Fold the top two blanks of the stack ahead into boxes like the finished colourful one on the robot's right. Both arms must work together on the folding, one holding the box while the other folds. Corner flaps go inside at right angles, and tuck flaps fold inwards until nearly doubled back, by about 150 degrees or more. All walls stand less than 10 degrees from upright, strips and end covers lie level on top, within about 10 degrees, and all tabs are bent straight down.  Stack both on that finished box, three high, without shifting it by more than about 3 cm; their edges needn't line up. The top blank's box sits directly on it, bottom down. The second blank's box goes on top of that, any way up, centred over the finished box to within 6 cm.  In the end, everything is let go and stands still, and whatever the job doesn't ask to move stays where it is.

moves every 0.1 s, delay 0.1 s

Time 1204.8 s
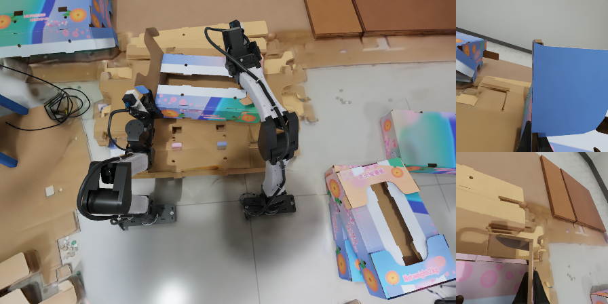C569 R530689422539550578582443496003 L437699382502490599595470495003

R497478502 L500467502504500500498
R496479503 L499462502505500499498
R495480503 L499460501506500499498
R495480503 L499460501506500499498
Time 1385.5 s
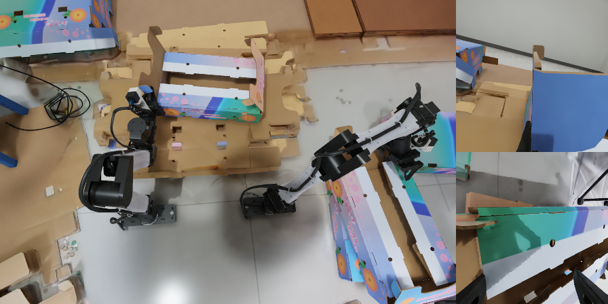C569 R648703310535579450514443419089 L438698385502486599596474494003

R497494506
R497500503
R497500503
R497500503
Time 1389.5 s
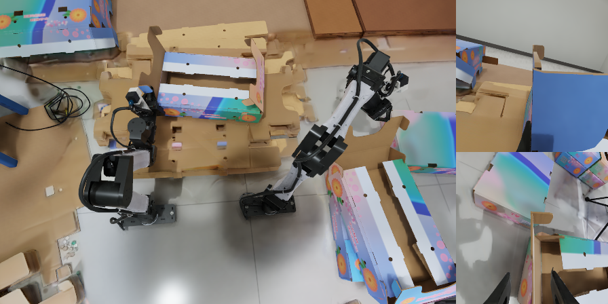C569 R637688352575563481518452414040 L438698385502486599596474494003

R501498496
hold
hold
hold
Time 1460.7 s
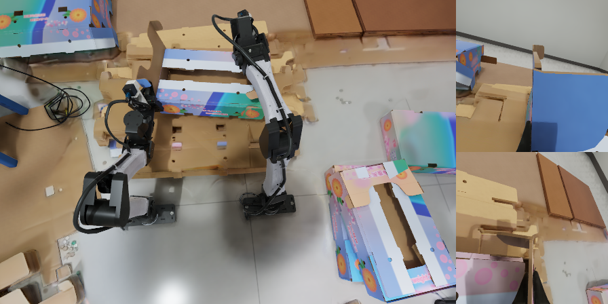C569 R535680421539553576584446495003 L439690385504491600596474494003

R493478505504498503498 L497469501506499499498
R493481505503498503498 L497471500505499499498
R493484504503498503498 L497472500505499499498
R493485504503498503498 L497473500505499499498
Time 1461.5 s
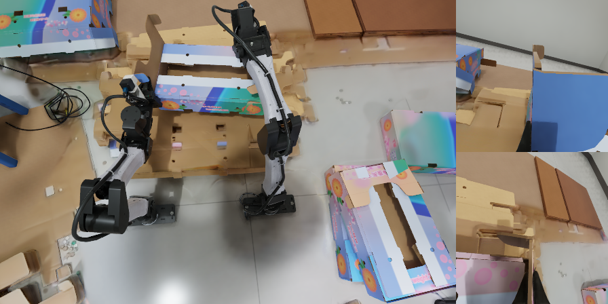C569 R535673421539552576584446495003 L439684385503491600596474494003

R493493503503498503498 L497480499505499499498
R493493504503498503498 L497480500505499499498
R494494503503498503498 L498482499505499499498
R495497502502498503498 L498486499504499500498
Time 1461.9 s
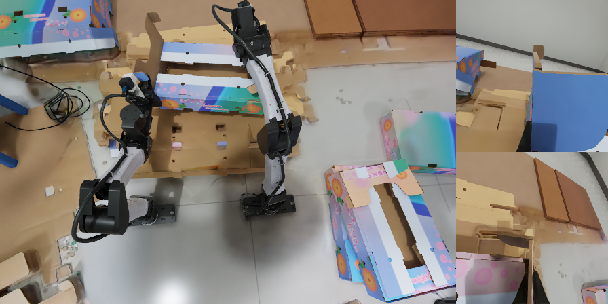C569 R535672422538551577584446494003 L439682385503489599596474494003

R495500502 L498491499503500500498
R496501500 L499493499
R497501500 L499494500
R497501500 L500495500
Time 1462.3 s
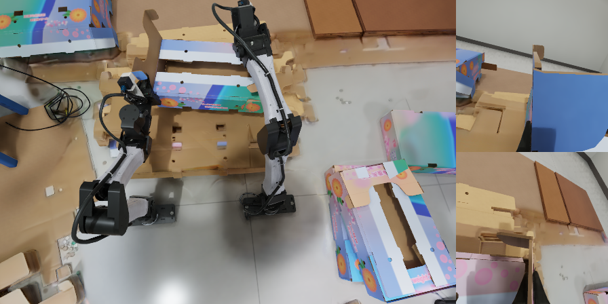C569 R535671422537551578585447494003 L438681385502488599596474495003

R498501500 L501496500
R498502500 L501497500
R499501499
R499501499
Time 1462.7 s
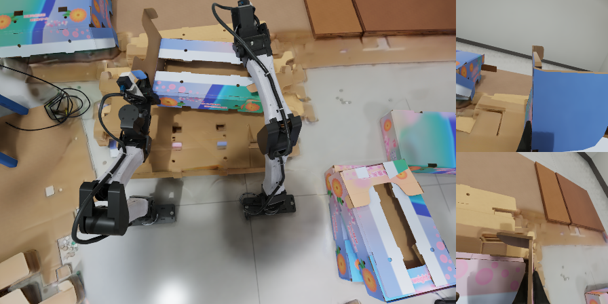C569 R534671422537551578585448494003 L438679385502487599596474494003

R499501499
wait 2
R503499496500501500498 L503499499
R506498492 L506497498500502500498
R513495485500503500498 L511494496500503500498
R521490478500505500498 L516492494500505500497
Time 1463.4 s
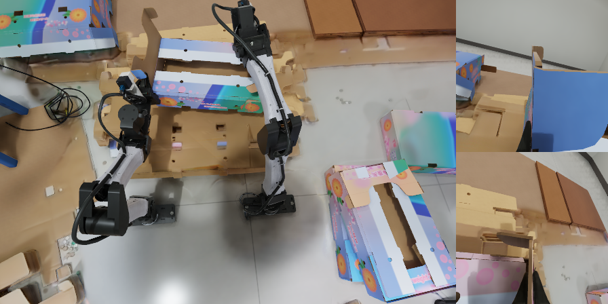C569 R534672422536552578586448494003 L438679385503487599596474494003

R529481470501506499498 L520487493501506499497
R536477463501508499498 L525485492501507499497
R530481470501507499498 L521490494500506499497
R529483470501507499498 L521492495499507499497
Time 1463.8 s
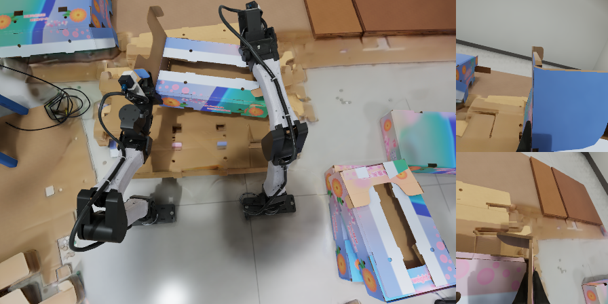C569 R541669415539551576586450490003 L443675383507485599596474489003

R531488468499508498498 L522493496499507499497
R527491473499507498498 L519497497498506500497
R529486470500508498498 L521495496499507499497
R531487466500508498498 L523493495499507499497
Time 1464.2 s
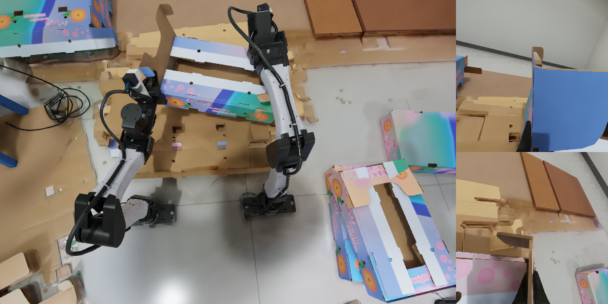C569 R548665408544552574585450485003 L448671382513485598595474483003

R527489471500507498498 L520497496498507499497
R528487468500508498498 L522495496499507499497
R530488466500508498498 L524495495499508499497
R526491471500507498498 L521499496498506500497
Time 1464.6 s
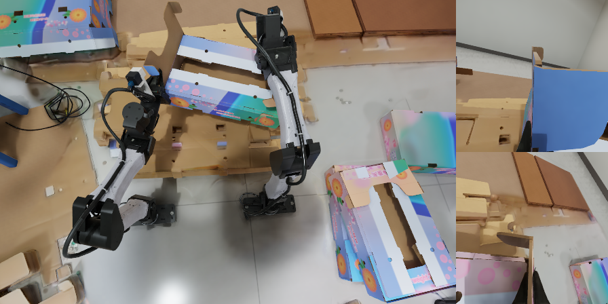C569 R554662400548551571584450479003 L454668380519485597594474477003

R528489468500507498498 L522497495498507500497
R530490466499508498498 L524496494498507500497
R526492471499507498498 L521500496498506500497
R527490469500507498498 L523499494498506499497
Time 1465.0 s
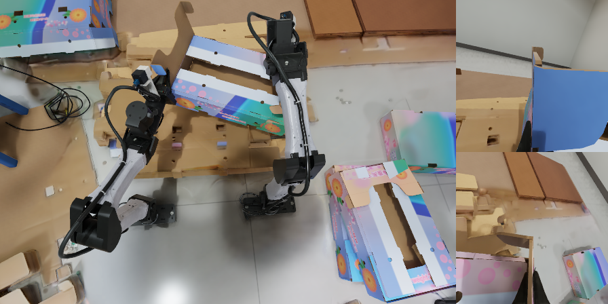C569 R562660392553552568583450474003 L460666379526485595592474471003

R529492466499507498498 L526498493498506500497
R525494471499506498498 L522500494498506500497
R526492469500506498498 L523499493498506499497
R528494467499507498498 L526500492498506500497
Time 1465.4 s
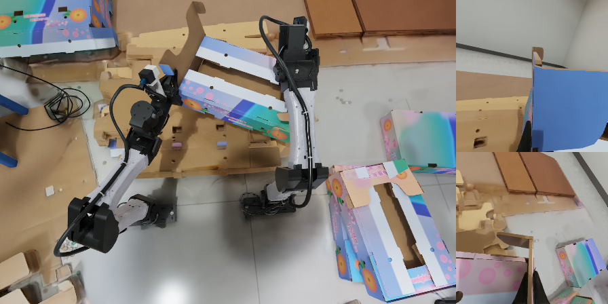C569 R569657384557551565581450469003 L466663377531484594590474466003

R523496472498505498498 L523503494497505500497
R524495470499505498498 L525503493497505500497
R528497468498506498498 L527503493497506500497
R523498473498505498498 L523506494497505500497
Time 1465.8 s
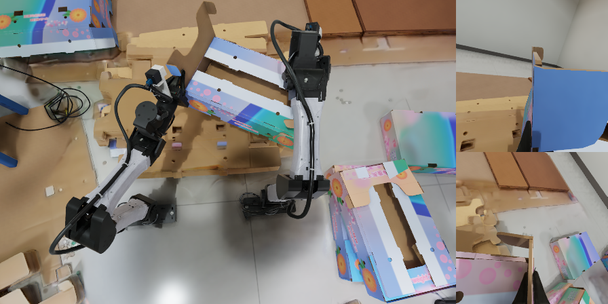C569 R576656376560551562579450464003 L473661374536484592588473461003

R524497470498505498498 L525506494497505500497
R528500467498506498498 L529508493497506501497
R523501473498505498498 L525509495497505501497
R524500471498506498498 L527508496497506501497
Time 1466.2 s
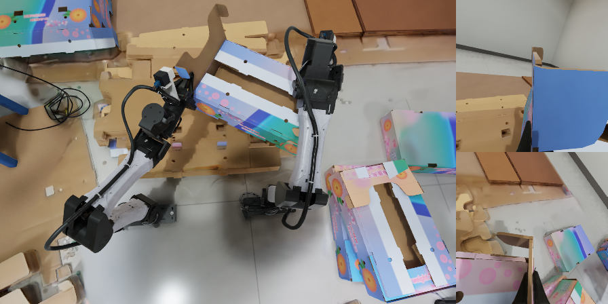C569 R583654367563551559577451460003 L480660371541483590585472456003

R527501469497507498498 L530510496497506501497
R523502474497506498498 L527511497497505501497
R524500471497506498498 L528510495497506502497
R527501468497507498498 L532509494497506502497
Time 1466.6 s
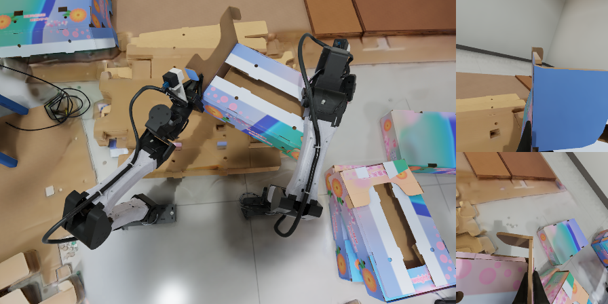C569 R590654360566551555575451456003 L487659369545483587583472452003

R522502472497506498498 L528510496497506502497
R523502470497506498498 L529511495497506502497
R526502468497506499498 L532511494497506502497
R522502473497505498498 L529511495497505502497
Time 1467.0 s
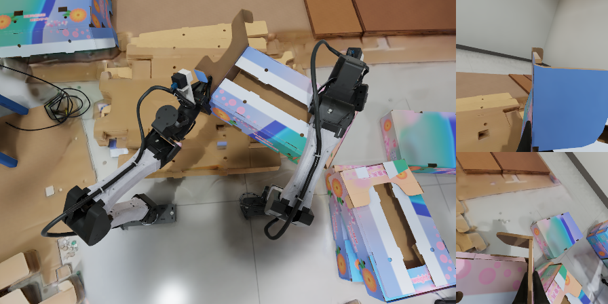C569 R597653351569551551573451451003 L494658367550483585580472447003

R521501473497505498498 L530510495497505502497
R525501470498506498498 L532510494497506502497
R520502475498505498498 L528512495497505502497
R521501473498505498498 L530512494497505502497
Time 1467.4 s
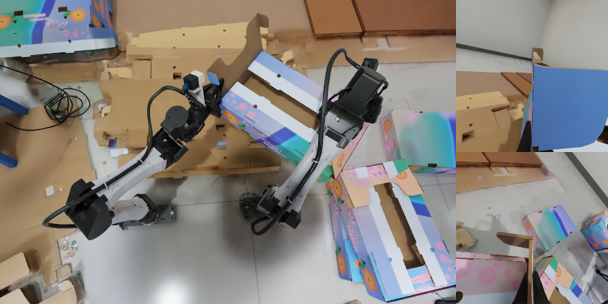C569 R604653342572552547570451447003 L503658364555484582576471442003

R524500469498506498498 L534511493497506502497
R520500473498505498498 L530512495497505502497
R520500472498505499498 L531513494497506502497
R523500469498506499498 L534512492497506502497
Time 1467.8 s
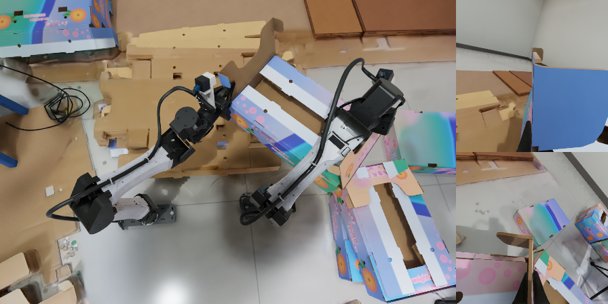C569 R611653334574552542566451443003 L511658362560484578573471438003

R519500475498505498498 L530513494497505502497
R520500474498504498498 L531513493498505502497
R524501470498506499498 L535513492497506502497
R520502475497504499498 L531515494497505503497
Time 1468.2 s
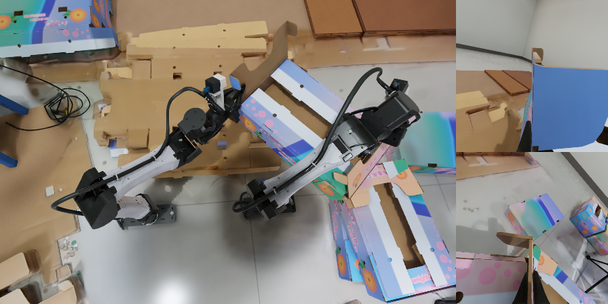C569 R617653325577551538563451439003 L519657359564483575569471434003

R522502475497504499498 L533516494497505503497
R524501470498505499498 L536514491497506502497
R520499475498504499498 L531514493497505502497
R521498474498504499498 L533515492497505502497
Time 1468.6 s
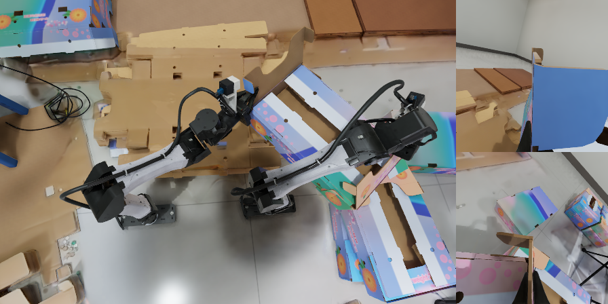C569 R624654317578553533560452435003 L528657356569484571565471430003

R523496469498506498498 L536513490497506502497
R519495473497505497498 L532513491498505502497
R520496471497505497498 L534514491497506502497
R523494467497506497498 L538514489497507502497
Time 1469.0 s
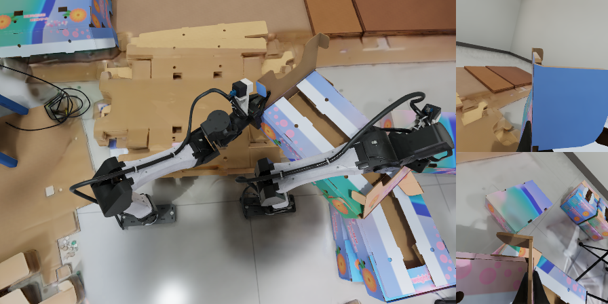C569 R630655309579553530557453432003 L536657354572484567562471427003

R519494472497505497498 L534514490497506502497
R520496470496505498498 L536517490497506503497
R523495466497506498498 L540515488498507502497
R519495470496506497498 L535516490498506503497
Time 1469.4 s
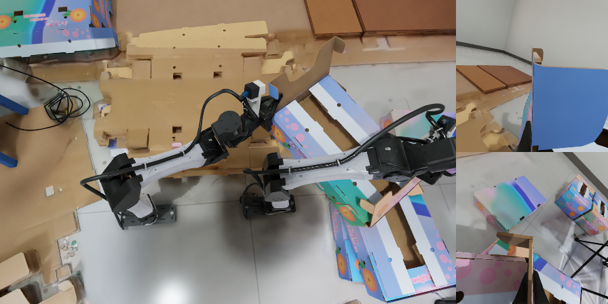C569 R637655301581553526553454429003 L545657351576483563557470424003

R520497469496506498498 L537518489498506503497
R522496465496507498498 L542516487498507503497
R519495469496506498498 L536516489498506503497
R521498468496506498498 L539519489497507504497
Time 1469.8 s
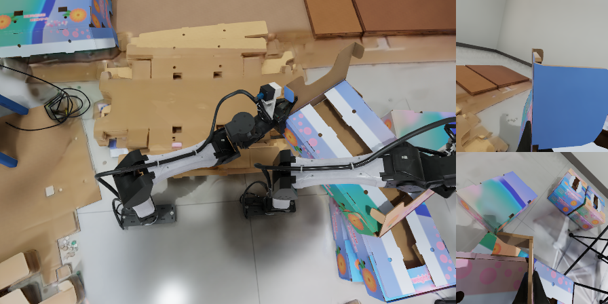C569 R644655293582553521549454426003 L555656348579483559552470420003

R523497465496507498498 L543518487498508504497
R519496469496506498498 L537518489498507504497
R520497468496507498498 L540522488498507505497
R522497465496507498498 L545521486498508504497
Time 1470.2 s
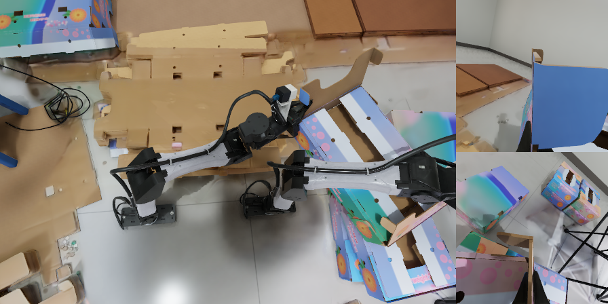C569 R650656285583554517545455423003 L565655346582483554548470418003

R518495470496507498498 L538521489498507504497
R520498467496507499498 L540524487497507505497
R522498464496507499498 L544522484498508505497
R517496467496507498498 L538523486498507505497
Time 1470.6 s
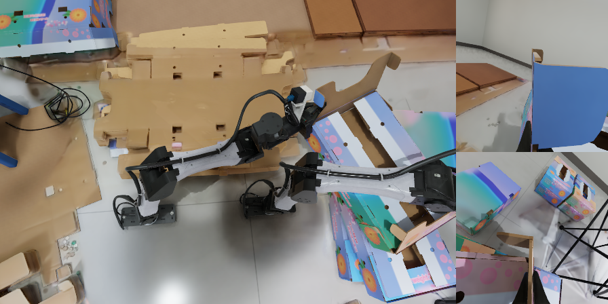C569 R657656278584553513541455421003 L575654343585482550543470415003

R517499464497507499498 L540528483498507505497
R520498462497507499498 L544526480498507505497
R516496466496507499498 L538525482498506505497
R515500466497506500498 L537529481498506506497
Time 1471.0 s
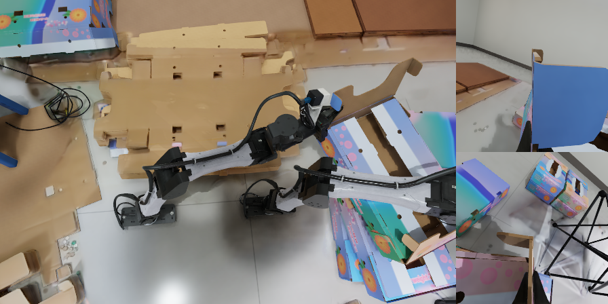C569 R664656269585553508536455418003 L585654339587481545538470413003

R515499467497506500498 L535528480498506506497
R515499465497506499498 L536527479498506505497
R510500472497505500498 L528528483498505506497
R508500475497504500498 L525529484498504506497
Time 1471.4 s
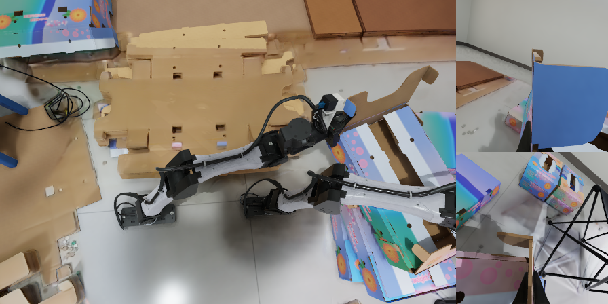C569 R669657262584553505533455417003 L593654335589482542535470412003

R507498476497504499498 L523527485499504505497
R507498476497504499498 L523527484499504505497
R506500477497504500498 L523529484499504506497
R506502479497503500498 L521529486498503506497
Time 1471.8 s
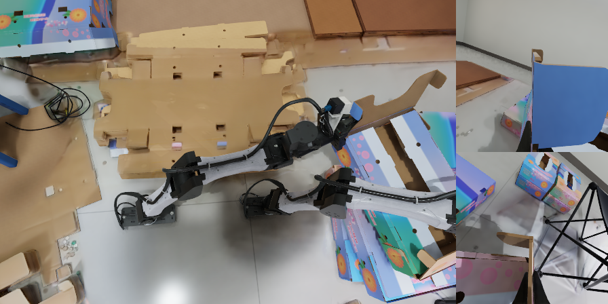C569 R672657259585553504532455417003 L596654333590481540534470411003

R505501479497503500498 L520529486498503506497
R504501479497503500498 L520529486499503506497
R504500480497503500498 L520529486499503506497
R503501481497503500498 L519530487499503506497
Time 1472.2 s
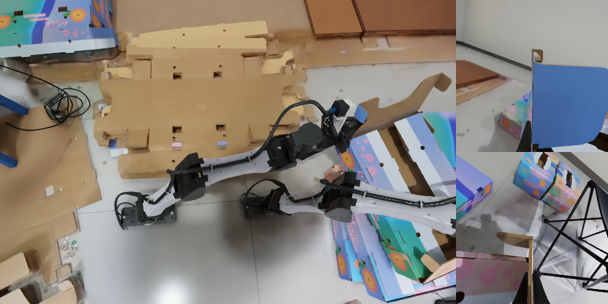C569 R674657256585553503531455416003 L599654331590482540533469411003

R502501483497503500498 L517530489499503506497
R500501485497503500498 L515530490499503506497
R500501486497503500498 L514530491499503506497
R499501487497503500498 L514530491499503506497
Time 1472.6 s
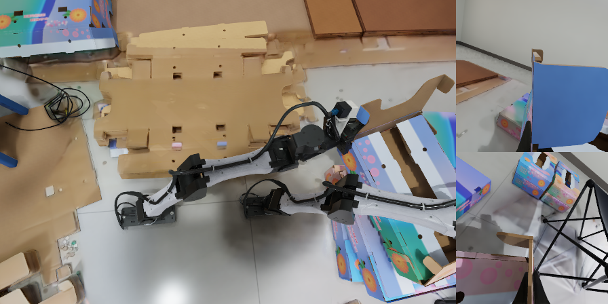C569 R675657255585553503531455416003 L600654330590481539533469411003

R499501487497503500498 L514530491499503506497
R499501487497503500498 L513528492499502506497
R500501490 L510524494499502505497
R500499495 L506518498499501504497
R501498500 L503512501499500503497
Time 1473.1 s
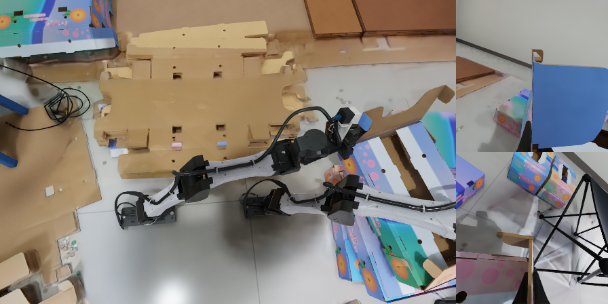C569 R674658251584554499529453416003 L603658327592484537531470410003

R501497502 L501509502
R501497501 L501509502
R500497501 L501508502
R500498501 L501507502
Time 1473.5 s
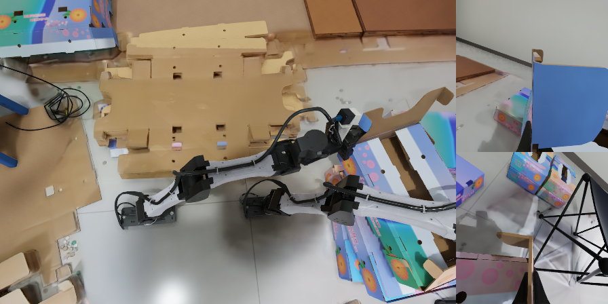C569 R674658251584554499529453417003 L603659327592485537531470410003

R500497502 L501506502
L500505501
L500503501
L500503500
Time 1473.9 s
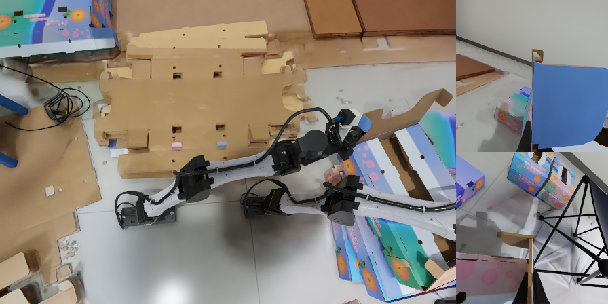C569 R674658251584554499529453417003 L603660327592486537531470410003

hold
hold
hold
hold
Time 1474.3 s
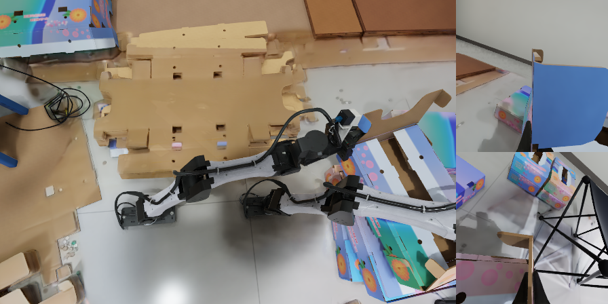C569 R674658251585553500529453417003 L603661327592487537531470410003

hold
L499498500
L499498501
R499500500 L499499501
R500501500 L499501501
R499502500501500500498 L499502500
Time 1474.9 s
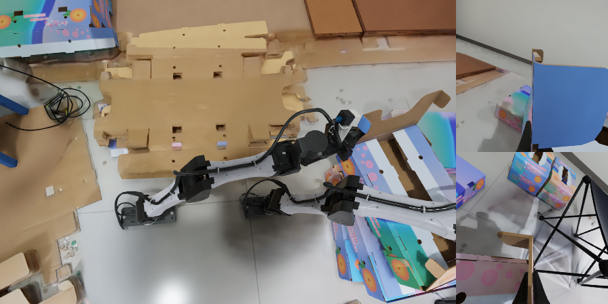C569 R675658251584554500530453417003 L604662327592487537532470410003

R498500499 L499502500
R497498499502500499498 L498501500
R496495499 L498500500500500498497
R495494499 L497499500499500497497
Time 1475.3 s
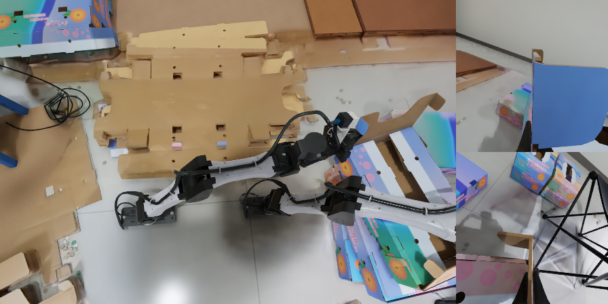C569 R676661251583555502531456416003 L604666328592488537532470410003

R495495499501501498498 L497499500
R494493499 L497499500499501497497
R493492499501501498498 L496497499499501497497
R493492499 L496496499499501497497
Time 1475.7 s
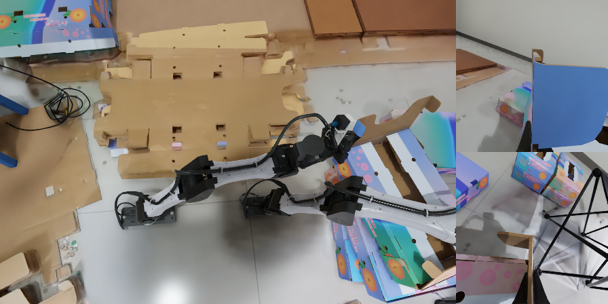C569 R676664251583556503531458415003 L604670328592488537532469411003

R493492499502501498498 L496495498500501497498
R493491500 L496493499500501497497
R492490500 L496492498500501497497
R493490500501501498498 L496491498500501497497
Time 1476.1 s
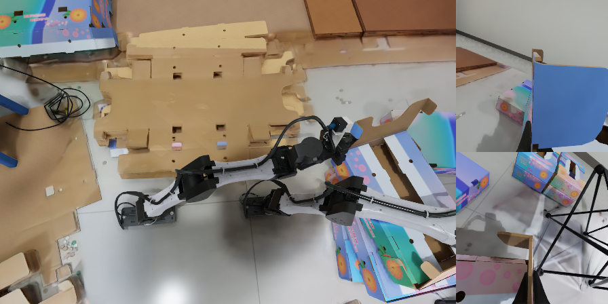C569 R676665251583556504532459414003 L604673328592488537532468411003

R493490500 L496491499500501497497
R493489501 L496489499500501497497
R493489501 L496488499500501497497
R493488501 L496486499500501497497
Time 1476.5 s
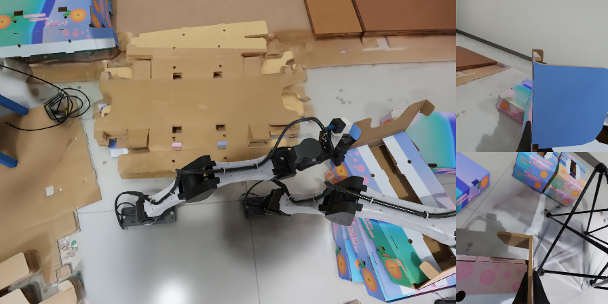C569 R676666251582556504532460414003 L604674328592489537532468411003

R493488501 L496486499500501497497
R493488501 L496485499500501497497
R494489501 L496486499500501497498
R495491501 L496486500
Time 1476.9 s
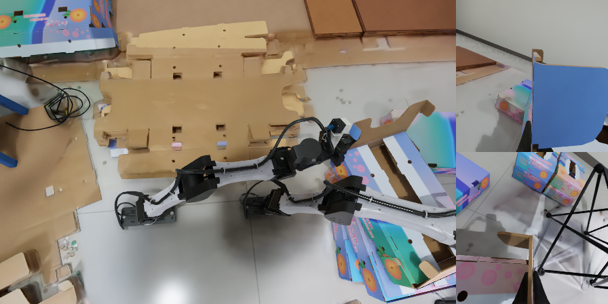C569 R675665251583556504531460414003 L604674328592488537531468411003

R498495500 L496488500
L496488501
L496488501
L496489501
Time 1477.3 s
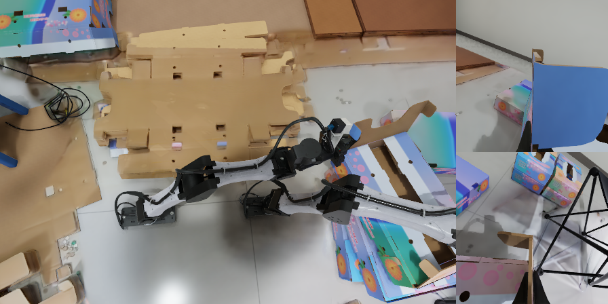C569 R674663251584555503530460414003 L604674327592488536531467411003

L496489501
L497491501
L498493500
L499495500
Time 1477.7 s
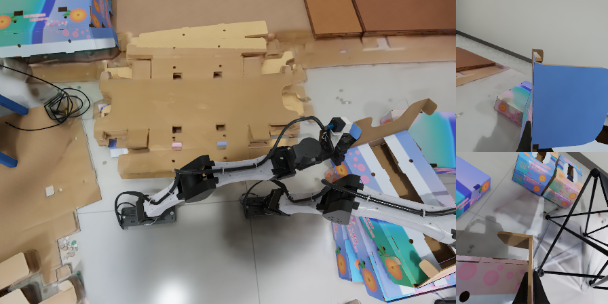C569 R674663251584554505530460413003 L603672327592487537531467411003

R500501498 L499496500
R500501498 L499496500
R500501498 L499497500
R500501498 L500497500
R500501498 L500497501
R500501498 L499497501
R500501498 L499497501
R500501498 L500497501
R500501498 L500498501
R500502498 L500498501
R500501498 L500498501
R500501498 L500498501
R500502498
R501503498 L500499501
R501504499501501501498 L500500501
R501505499 L500501500
R501505499 L500502500
R501506499 L500503500
R501507498502500501498 L500504501
R501508498503500501498 L500505500
R501509498503501502498 L500506500
R501510498503501502498 L500508500
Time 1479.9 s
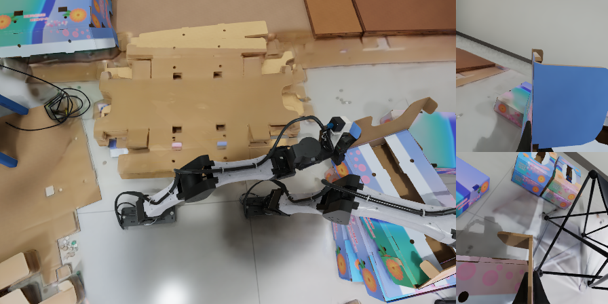C569 R674662251584554504530459414003 L603672328592486537531467411003

R501510499503501502498 L500508500
R501510499503501502498 L500507500
R500510499503501502498 L500506500
R500509499503501502498 L501506499
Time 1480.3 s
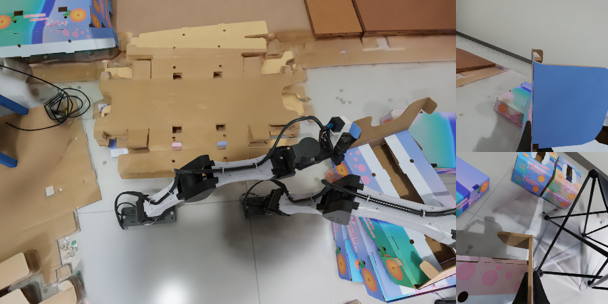C569 R674662251584554504530459414003 L603672328592486537531467411003

R500507499503501502498 L501505499
R500504499 L501503499
R500504500 L501504499
R500504500 L501504499
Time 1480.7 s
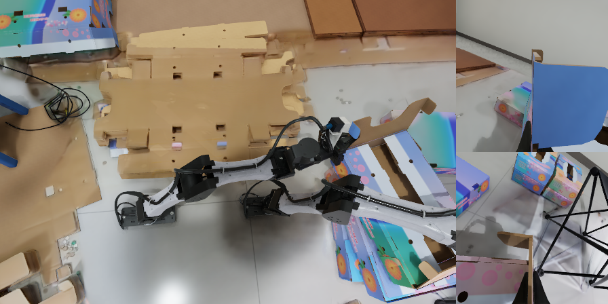C569 R674663250584554504530460413003 L603673328592486537531467411003

R500504500 L501503499
R501503500 L501502499
R501502500 L501502499
R501503500 L501502499
R501502500 L501502499
R501502500 L501502499
R501502501 L501502499
